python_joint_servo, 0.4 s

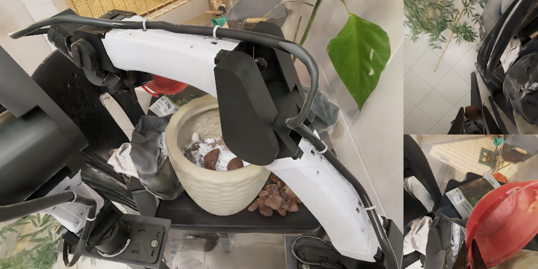R joints 66 136 132 -55 43 31, 333 236 363, 77 7 -64, 27 -93 23, 4. L joints 64 70 63 -68 3 8, 112 446 356, 15 22 -96, 83 -55 0, 19. Camera -112 -13 707, 61 16 -77, 16 -98 -8
right.servo_j([1.148, 2.377, 2.296, -0.962, 0.748, 0.549])
right.gripper.move(0.004)
left.servo_j([1.116, 1.219, 1.100, -1.189, 0.047, 0.133])
left.gripper.move(0.019)

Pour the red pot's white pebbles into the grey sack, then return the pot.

right.servo_j([1.087, 2.151, 2.000, -0.953, 0.615, 0.392])
right.gripper.move(0.000)
left.gripper.move(0.000)
